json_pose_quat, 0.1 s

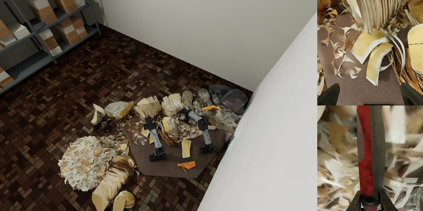R 395 -128 47, -4 -2 -100, 77 -63 -2, 29. L 274 360 321, 48 1 -88, 1 -100 -1, 92. Camera -552 382 1973, 55 -8 -83, -15 -99 0
{"right": {"position": [0.395, -0.128, 0.047], "rotation": [0.001, -0.904, -0.427, 0.020], "gripper": 0.029}, "left": {"position": [0.274, 0.360, 0.321], "rotation": [0.005, -0.969, -0.005, -0.247], "gripper": 0.092}}

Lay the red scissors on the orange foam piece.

{"right": {"position": [0.397, -0.127, 0.058], "rotation": [0.001, -0.903, -0.429, 0.007], "gripper": 0.017}}
